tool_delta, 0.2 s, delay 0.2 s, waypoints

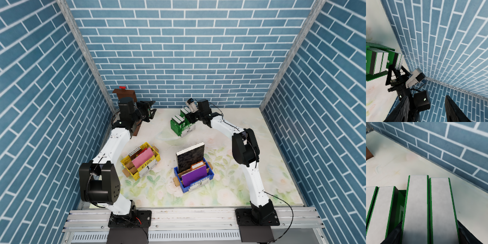R 47 762 709, -51 57 64, 77 -1 63, 52. L -152 586 607, 52 27 81, -5 -94 34, 46. Camera 895, 1 76 65, 100 -1 0

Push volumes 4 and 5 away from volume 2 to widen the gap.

R496504503501500501459 L500500500501499500500
